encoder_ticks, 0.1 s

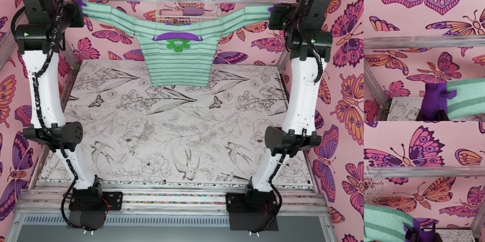R joints -4 107 149 -56 -4 0, 480 -323 518, 97 0 -25, 0 -100 -1, 11. L joints 3 109 150 -57 2 1, 489 326 501, 96 1 -28, 1 -100 0, 11. Camera -183 -13 926, 52 -1 -86, 1 -100 2
2008,3265,3743,1413,2006,2043,11,2079,3291,3750,1405,2073,2059,11

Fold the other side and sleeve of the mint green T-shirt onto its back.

2006,3281,3746,1424,1998,2039,0,2076,3292,3757,1428,2081,2065,0
